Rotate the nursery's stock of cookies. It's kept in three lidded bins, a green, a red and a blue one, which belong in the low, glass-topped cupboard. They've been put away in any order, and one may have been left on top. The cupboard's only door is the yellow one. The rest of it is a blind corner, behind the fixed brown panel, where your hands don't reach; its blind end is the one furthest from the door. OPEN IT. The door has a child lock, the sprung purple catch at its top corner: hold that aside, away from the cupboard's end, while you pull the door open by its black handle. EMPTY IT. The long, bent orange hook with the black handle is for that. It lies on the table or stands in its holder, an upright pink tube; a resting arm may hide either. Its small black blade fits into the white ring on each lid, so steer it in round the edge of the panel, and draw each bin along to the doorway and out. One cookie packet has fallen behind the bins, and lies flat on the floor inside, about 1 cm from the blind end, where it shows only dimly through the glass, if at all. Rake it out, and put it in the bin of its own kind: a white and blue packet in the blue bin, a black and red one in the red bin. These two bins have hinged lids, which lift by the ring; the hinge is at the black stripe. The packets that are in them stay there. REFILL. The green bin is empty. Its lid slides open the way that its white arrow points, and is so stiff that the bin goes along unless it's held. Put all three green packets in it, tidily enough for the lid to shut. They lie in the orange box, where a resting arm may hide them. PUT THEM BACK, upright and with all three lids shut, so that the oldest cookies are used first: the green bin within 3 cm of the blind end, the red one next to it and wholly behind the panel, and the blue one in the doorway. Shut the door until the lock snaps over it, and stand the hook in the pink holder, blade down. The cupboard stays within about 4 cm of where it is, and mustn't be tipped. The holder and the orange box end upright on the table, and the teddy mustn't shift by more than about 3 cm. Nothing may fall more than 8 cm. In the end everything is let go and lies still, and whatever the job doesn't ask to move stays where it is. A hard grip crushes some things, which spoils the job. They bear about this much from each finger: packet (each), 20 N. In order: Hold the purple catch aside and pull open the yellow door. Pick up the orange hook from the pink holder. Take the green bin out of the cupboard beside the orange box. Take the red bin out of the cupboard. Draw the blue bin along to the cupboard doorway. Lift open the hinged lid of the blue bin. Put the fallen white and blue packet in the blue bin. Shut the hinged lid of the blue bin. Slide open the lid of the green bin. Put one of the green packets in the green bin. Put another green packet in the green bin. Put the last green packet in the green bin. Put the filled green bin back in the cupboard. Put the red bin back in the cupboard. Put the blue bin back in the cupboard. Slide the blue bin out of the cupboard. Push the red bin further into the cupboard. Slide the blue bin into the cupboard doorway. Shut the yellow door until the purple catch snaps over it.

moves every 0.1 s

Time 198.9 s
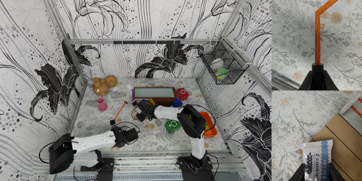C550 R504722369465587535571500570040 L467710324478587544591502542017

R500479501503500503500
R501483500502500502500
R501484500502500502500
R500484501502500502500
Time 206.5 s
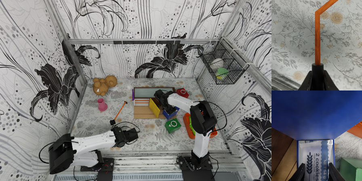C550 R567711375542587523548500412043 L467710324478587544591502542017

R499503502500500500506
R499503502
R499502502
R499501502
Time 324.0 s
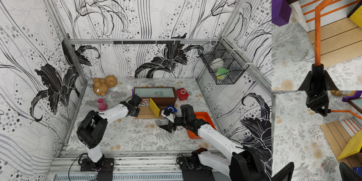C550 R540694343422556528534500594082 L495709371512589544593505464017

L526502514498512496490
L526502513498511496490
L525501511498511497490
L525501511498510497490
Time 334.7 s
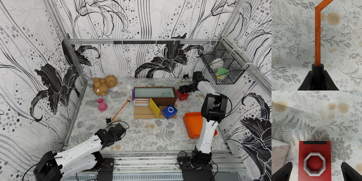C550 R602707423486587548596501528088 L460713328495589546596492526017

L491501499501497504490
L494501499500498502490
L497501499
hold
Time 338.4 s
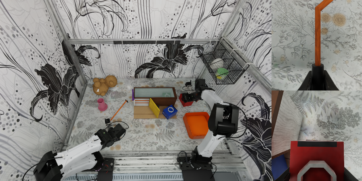C550 R599702396489589545598502520068 L458714327491588546596495528017

R500474467503506499490
R498478456502507499490
R499480466502506499490
R498479468503506499490
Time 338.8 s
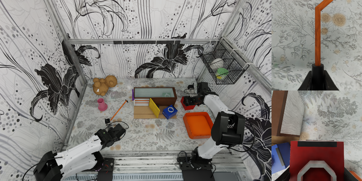C550 R599698385491589545599502515068 L458714327492588546596494528017

R494482467503506499490
R490485457502507499490
R493484466502506499490
R492483468503507499490
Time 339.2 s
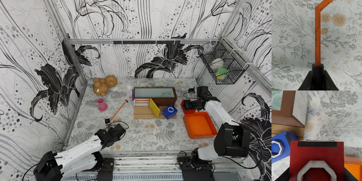C550 R595696375494589545599502510068 L458714328492588546596494528017

R490486467503508499490
R486489460501509499490
R480489462502509499490
R477490467503511499490
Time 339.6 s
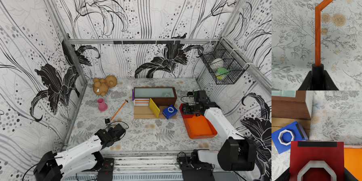C550 R588693364496589546600501506068 L458714328492588546596494528017

R476494470503511499490
R476496473503512500490
R476496476503512500490
R473496478504512500490
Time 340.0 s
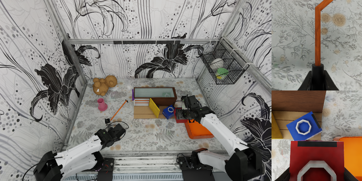C550 R575694356497588547600501503068 L458714328492588546596494528017

R486495485504511500490
R486496488504511500490
R483496489505511500490
R472497487505509500490
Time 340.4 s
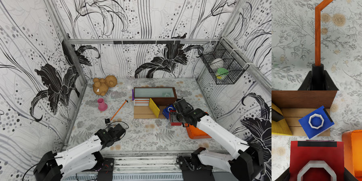C550 R565694351498588548600502500068 L458714328492588546596494528017

R480498491504508500490
R482500496504509500490
R478498499505509500490
R469498500505508501490
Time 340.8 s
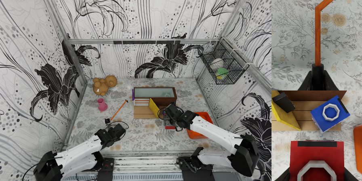C550 R555698346500589546600500499068 L458714328492588546596494528017

R473494503506507502490
R474492506507507502490
R471493507507506502490
R463495506506505501490
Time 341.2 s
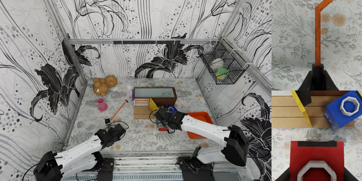C550 R544701345501589545600500498068 L458714328492588546596494528017

R472494507506505502490
R473493511507505502490
R472493516507504501490
R464495519506502500490
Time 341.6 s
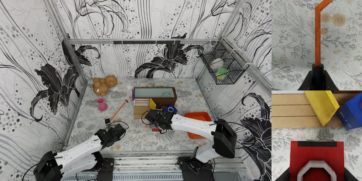C550 R533703345501589545600500497068 L458714328492588546596494528017

R461496524506501500490
R464495527506501500490
R466493530506501500490
R479491523506501500490
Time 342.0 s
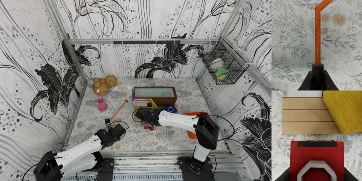C550 R520706352501589545600500498068 L458714328492588546596494528017

R482492527506501500490
R484493532505500499490
R481495539505500498490
R485497545505500498490
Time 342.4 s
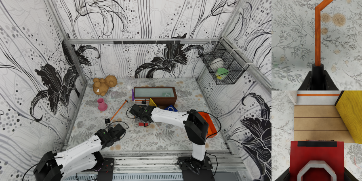C550 R511708359500589546600501499068 L458714328492588546596494528017

R492497548504500498490
R495496549504500499490
R498493538504499499490
R498496531504499500490
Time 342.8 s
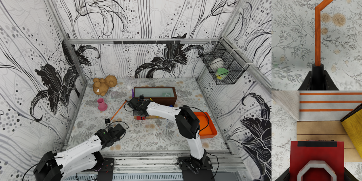C550 R508711371501588547600500498068 L458714328492588546596494528017

R499498526504500500490
R498500527504500500490
R499499527504501501490
R501494521504501501490
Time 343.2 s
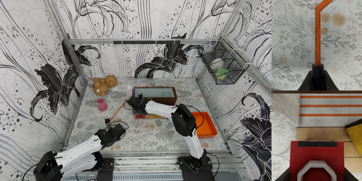C550 R507715376501588547600500498068 L458714328492588546596494528017

R503494515504501500490
R503495511503501500490
R504497509503501500490
R505497509503501499490
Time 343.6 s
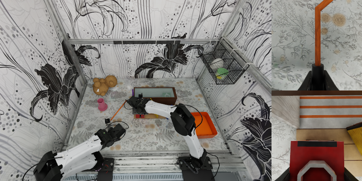C550 R506715377501588547600500497068 L458714328492588546596494528017

R505495508503501499490
R506495508
R506497508503501499490
R505499509503501499490
R506502508
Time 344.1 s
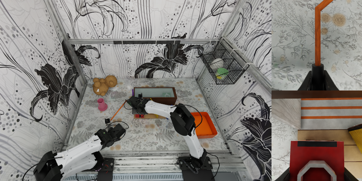C550 R506716378500588548600501497068 L458714328492588546596494528017

R508504506
R509503506
R509500506
R507498506
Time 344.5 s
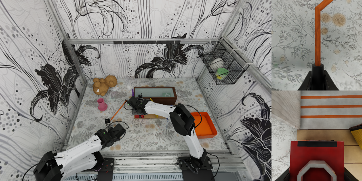C550 R506717378500588548600502497068 L458714328492588546596494528017

R508498506
R509498506
R509498506
R508498505
R507498504
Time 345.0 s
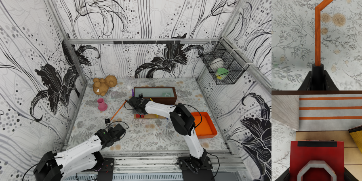C550 R507717379500587549600501497068 L458714328492588546596494528017

R505498502
R504498501
R503498501
R503498501
R503498501
R503498500
R503498500
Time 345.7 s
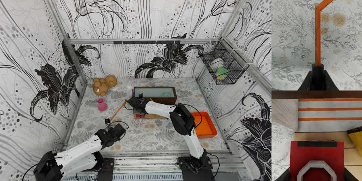C550 R507717379501587550600501497068 L458714328492588546596494528017

R502498500
R502498500
R502498500
R501498499
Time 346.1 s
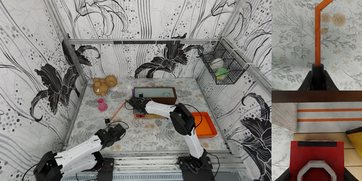C550 R508717380501587550600500497068 L458714328492588546596494528017

hold
R499498499
R499498499
R499498499
R499498499
R499498499
R499498499499500500515
R498498499499500500515
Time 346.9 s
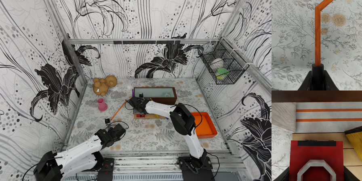C550 R509717379503587550600499496076 L458714328492588546596494528017

R498498500500500501511
R495497501
R494497502
R494497502
R498491499499500501500
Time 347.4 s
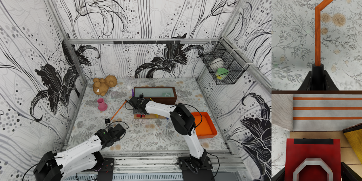C550 R509718379504587549600497496081 L458714328492588546596494528017

R502486496498500499500
R500472497498499500500
R499462497499498501500
R497457498
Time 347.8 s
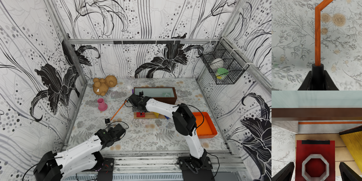C550 R508709380503587550600499497081 L458714328492588546596494528017

R502459491501491503500 L500502497501502500490
R508465484502485504500 L500504494502504499490
R516474474502479503500 L503508486503509496490
R515478474504477504500 L504512480504513495490
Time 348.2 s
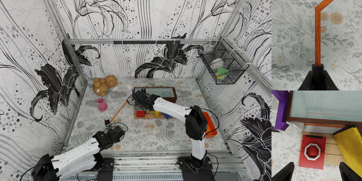C550 R512695375493585553600503509081 L459714325497587549597490523017

R512486474506475505500 L512508481504516496490
R509491474507474505500 L518502484502516497490
R507495474509473504500 L523496490499514503490
R505495476511474505500 L525491495498511506490
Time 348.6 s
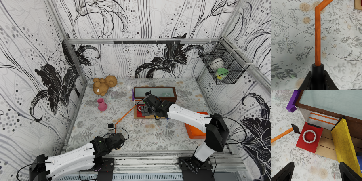C550 R520690365478580555595504532081 L466715320509586550599487504017

R505496477512474505500 L519490499498506505490
R505496478513474505500 L511491501
R504495481513473504500 L503496501
R504495481513472504500 L501497500
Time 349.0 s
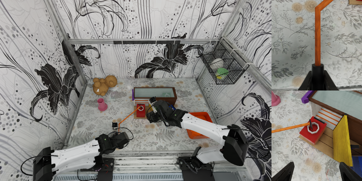C550 R526689357462573557584502553081 L469713320508587548600491501017

R505497482513471504500 L501497500
R507499481512471504500 L501497500
R508503482509470505500 L501497500
R509505482508470505500 L501498500
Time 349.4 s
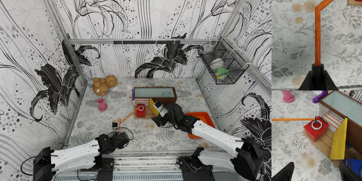C550 R533688353447565555571498571081 L469713320508587548600490501017

R507509480506469506500
R504511478504470506500
R500510479503472506500
R497508481502475506500
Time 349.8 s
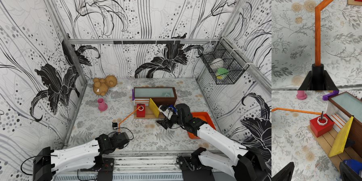C550 R539691349435561545555497583081 L469713320508587548600490501017

R496508483501479506500
R496508484500483505500
R497508485499485505500
R498508487499487505500
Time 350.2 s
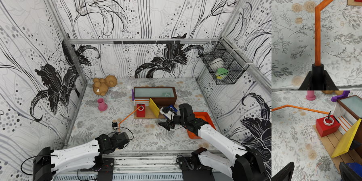C550 R540692347428558538545497589081 L469713320508587549600490501017

R500509487498488504500
R500511486497488504500
R498509487497489503500
R496510488496491503500
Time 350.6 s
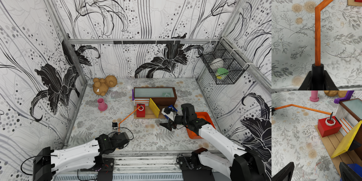C550 R542692346425556535539496592081 L469713320508587549600490501017

R495510489495493503500
R495510490495495502500
R496511491495496502500
R496510492495496502500
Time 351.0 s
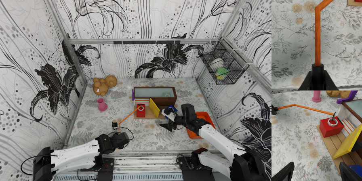C550 R541692345424556532537497593081 L469713320508587549600490501017

R496508493495496502500
R497504496497497501500
R498501498
hold
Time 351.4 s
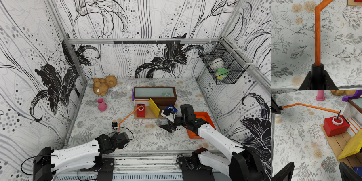C550 R540694344422556528534501594081 L469713320508587549600490501017

hold
hold
L501501501499500502490
L501502501499500504490
L502503501498500504490
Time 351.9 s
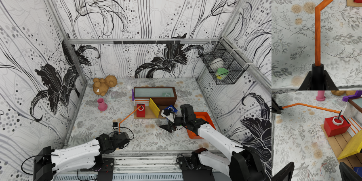C550 R540694343422556528534501594081 L470712321508587549600491501017

L500505501497500506490
L500504500498500504490
L500502500
L500501500
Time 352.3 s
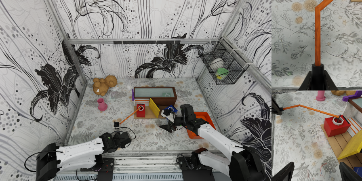C550 R540694343422556528534501594081 L470714321503588547600496501017

L501500501
L504498503499499502490
L506497505
L508496508499498503490
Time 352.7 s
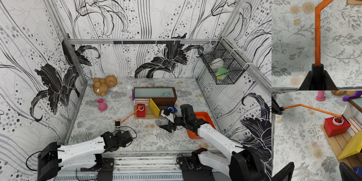C550 R540694343422556528534501594081 L472712322502589546600497501017

L508497509498497503490
L510496512498496503490
L512495514498496502490
L512495516498496502490
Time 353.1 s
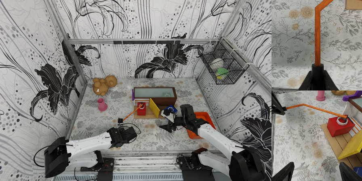C550 R540694343422556528534501594081 L475710326497589545600500505017

L513496517498496502490
L513497518498496502490
L513498518498496502490
L512499518498496502490
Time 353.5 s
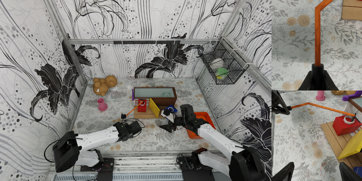C550 R540694343422557528534501594081 L480708332493590544599502511017

L512500519499496502490
L512501519499496501490
L511501520499496501490
L511501521499495501490
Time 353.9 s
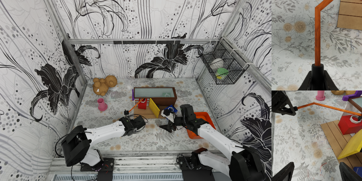C550 R540694343422557528534501594081 L485708338490590543599504515017

L511501521499495500490
L509502520499496500490
L507503518499496501490
L505504516499497501490
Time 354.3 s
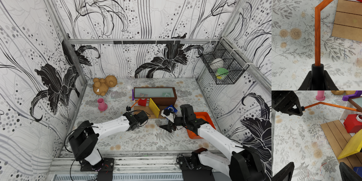C550 R540694343422557528534501594081 L488707345488590543598503520017

L504504514499497500490
L501504510
L500504507
L500504504
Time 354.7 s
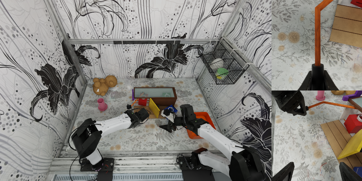C550 R540694343422557528534501594081 L489707348488590543597503522017

L499505502
L499505501
L499505501
L498505500
L498504499
